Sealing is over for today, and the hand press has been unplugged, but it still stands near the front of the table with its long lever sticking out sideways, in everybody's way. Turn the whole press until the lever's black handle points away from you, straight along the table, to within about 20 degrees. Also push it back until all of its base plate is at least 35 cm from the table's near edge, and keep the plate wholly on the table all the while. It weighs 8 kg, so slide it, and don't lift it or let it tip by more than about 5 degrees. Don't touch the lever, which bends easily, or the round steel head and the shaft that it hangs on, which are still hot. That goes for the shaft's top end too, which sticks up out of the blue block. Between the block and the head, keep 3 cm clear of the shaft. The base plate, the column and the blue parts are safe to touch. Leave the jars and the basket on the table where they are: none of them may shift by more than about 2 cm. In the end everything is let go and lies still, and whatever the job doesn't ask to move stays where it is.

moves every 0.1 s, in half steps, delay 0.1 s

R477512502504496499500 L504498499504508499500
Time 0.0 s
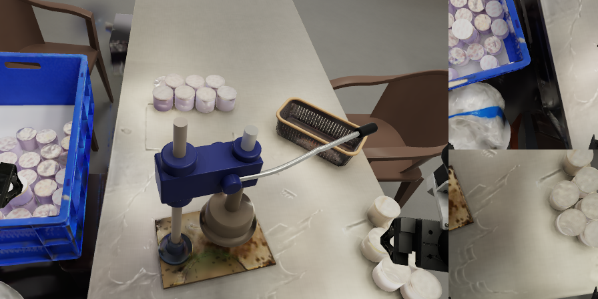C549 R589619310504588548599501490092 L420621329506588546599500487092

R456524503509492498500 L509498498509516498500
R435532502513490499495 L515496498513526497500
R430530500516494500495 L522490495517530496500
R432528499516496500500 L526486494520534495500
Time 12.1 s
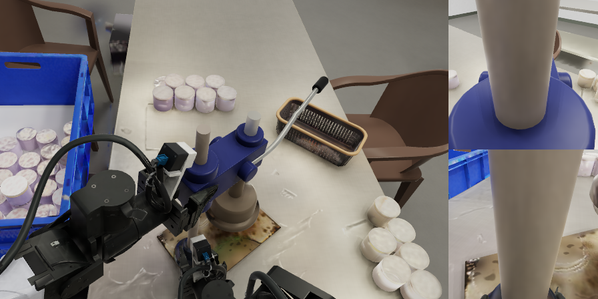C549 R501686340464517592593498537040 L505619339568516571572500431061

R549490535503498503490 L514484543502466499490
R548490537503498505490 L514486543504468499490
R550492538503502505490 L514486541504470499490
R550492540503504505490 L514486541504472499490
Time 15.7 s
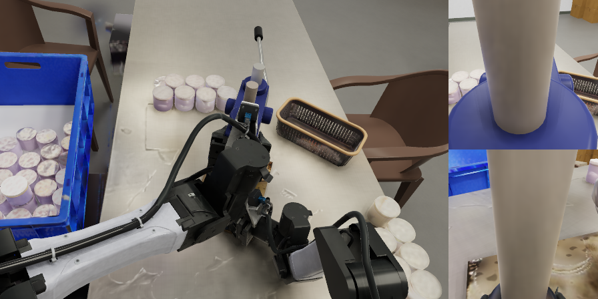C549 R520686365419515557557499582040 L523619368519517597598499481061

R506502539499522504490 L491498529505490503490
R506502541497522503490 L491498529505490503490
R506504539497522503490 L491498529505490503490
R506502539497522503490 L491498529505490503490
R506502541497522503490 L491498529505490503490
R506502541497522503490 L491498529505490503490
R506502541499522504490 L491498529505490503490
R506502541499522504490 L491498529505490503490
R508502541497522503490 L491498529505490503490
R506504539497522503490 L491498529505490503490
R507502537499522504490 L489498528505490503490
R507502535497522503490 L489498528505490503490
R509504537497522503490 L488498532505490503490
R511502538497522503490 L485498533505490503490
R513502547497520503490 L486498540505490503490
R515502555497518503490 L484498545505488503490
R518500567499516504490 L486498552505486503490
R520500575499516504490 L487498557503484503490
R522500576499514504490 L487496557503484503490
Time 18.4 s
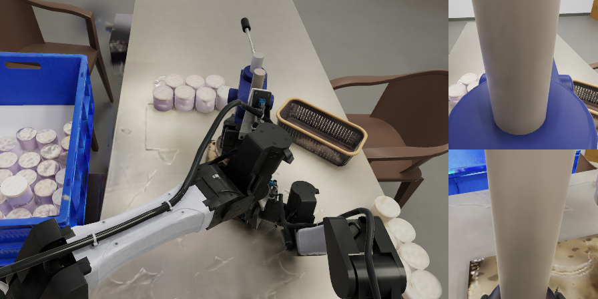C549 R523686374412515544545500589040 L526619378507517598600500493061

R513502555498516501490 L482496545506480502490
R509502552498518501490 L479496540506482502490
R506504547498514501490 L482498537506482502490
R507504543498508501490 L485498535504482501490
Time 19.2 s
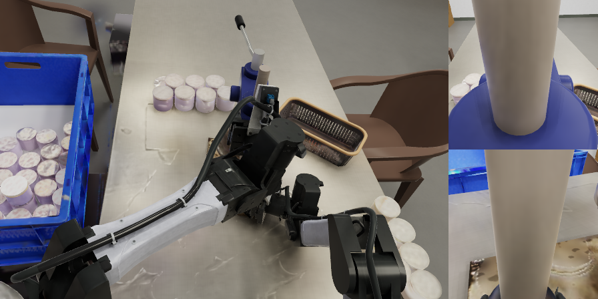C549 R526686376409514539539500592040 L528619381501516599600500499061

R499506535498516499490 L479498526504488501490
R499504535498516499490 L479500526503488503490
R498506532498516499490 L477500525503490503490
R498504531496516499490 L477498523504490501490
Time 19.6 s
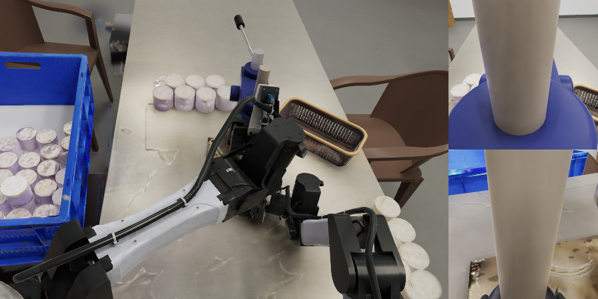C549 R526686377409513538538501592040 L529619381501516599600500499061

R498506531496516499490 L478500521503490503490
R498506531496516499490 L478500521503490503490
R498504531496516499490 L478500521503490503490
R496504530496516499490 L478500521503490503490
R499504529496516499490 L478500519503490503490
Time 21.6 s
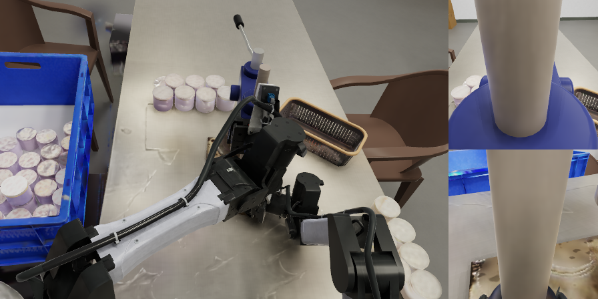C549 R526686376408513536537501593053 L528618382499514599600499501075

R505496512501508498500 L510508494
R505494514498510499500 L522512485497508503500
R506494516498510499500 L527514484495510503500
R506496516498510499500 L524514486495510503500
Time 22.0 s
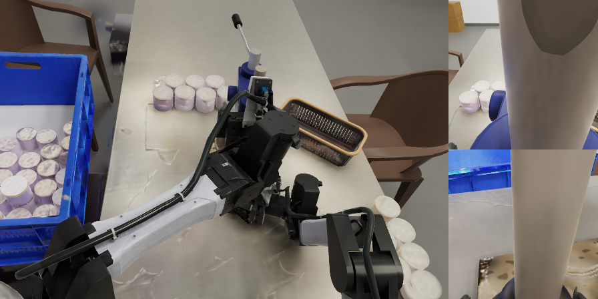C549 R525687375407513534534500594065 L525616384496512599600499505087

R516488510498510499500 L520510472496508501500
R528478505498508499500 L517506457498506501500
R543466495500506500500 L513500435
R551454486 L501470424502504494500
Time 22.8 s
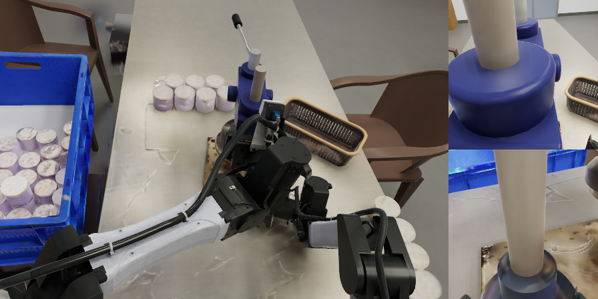C549 R531687373408515537538507592065 L529620373500516599600504500087

R537434493515498500500 L487468455504496491500
R530440495516498500500 L486468467504496491500
R526446494515498500500 L482464473504496491500
R524450494513500499500 L482462473504496491500
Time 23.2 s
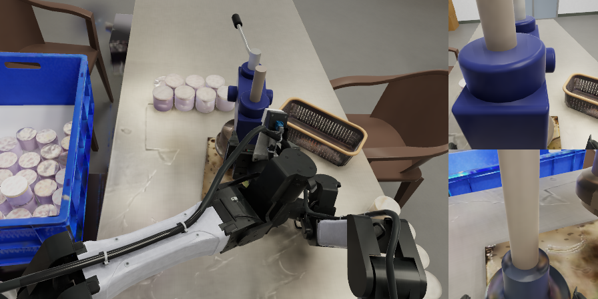C549 R535684372408515537538507592065 L529620367500516599600505500087

R524446494513500499500 L485462471503498490500
R526444496513500499500 L487464470503498490500
R528444497513500499500 L485466469503498490500
R524448496515500500500 L484470473504498493500
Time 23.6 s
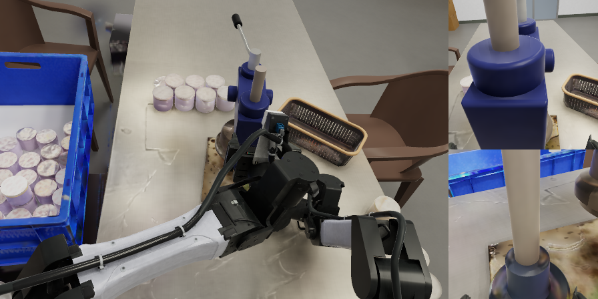C549 R536682372408516537538507592065 L529619365500515599600503500087

R519452497515500500500 L485472479504498493500
R517456498513498499500 L485470486504498493500
R515454500515498500500 L485468488502498492500
R516452502515500500500 L485468488502498492500
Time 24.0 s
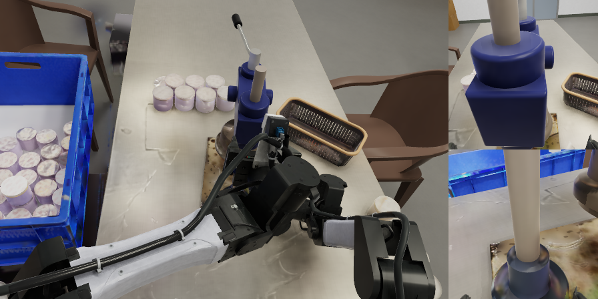C549 R537682371408516537538508592065 L529619363499515599600504500087

R515452504515500500500 L487466488504498493500
R514458504513500499500 L488470489504498493500
R506476500508500500500 L494484492
R501494498
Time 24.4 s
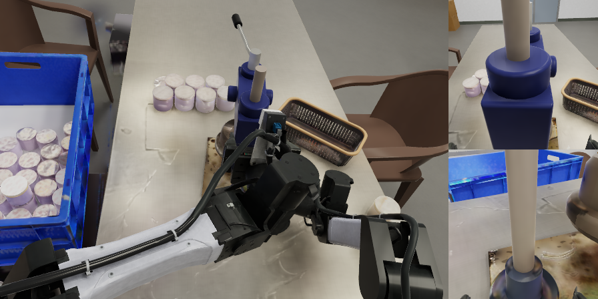C549 R539676371408514538538502592065 L527615362499514599600501501087

L501508502
R501504498 L501506502
R500504500 L501504502
L501506502
L501506502
L501506502
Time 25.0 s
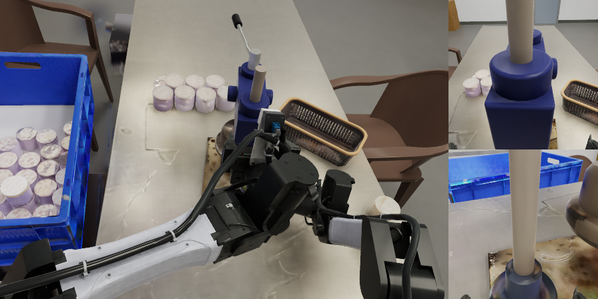C549 R539676371408513538538501593065 L527615362499514599600500501087

L502504501
L502504501
L501504502
L501504502
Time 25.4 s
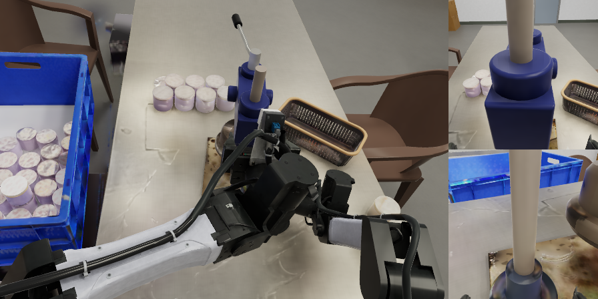C549 R539676371408513537538501593065 L527615362499514599600500501087

L502504501
L502504501
L502504501
hold
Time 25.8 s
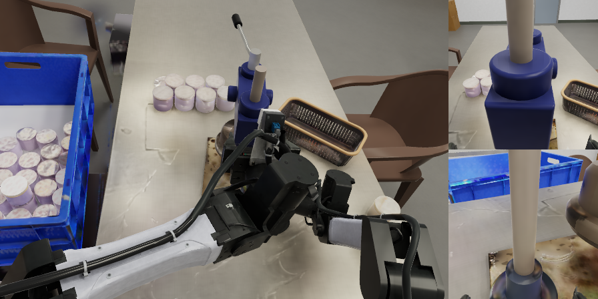C549 R539676371408513538538501592065 L527615362499514599600500501087

hold
hold
hold
hold
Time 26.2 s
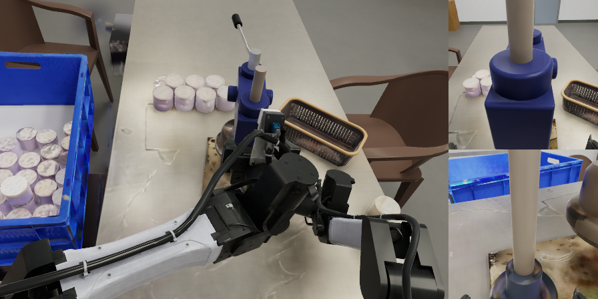C549 R539676371408513538538501592065 L527615362499514599600500501087

done
